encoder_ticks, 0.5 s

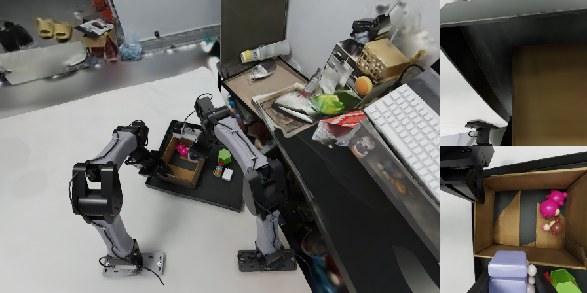R joints 26 113 104 -68 -22 -41, 353 18 162, 1 44 -90, 93 -33 -15, 41. L joints -3 109 78 -67 29 -69, 309 139 75, -15 -46 -87, 93 -37 3, 3. Camera -85 -50 945, 51 -3 -86, -3 -100 2
2348,3328,3234,1270,1793,1587,41,2016,3283,2935,1282,2374,1268,3

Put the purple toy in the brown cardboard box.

2381,3450,3307,1316,1750,1632,0,2016,3283,2935,1282,2374,1268,0
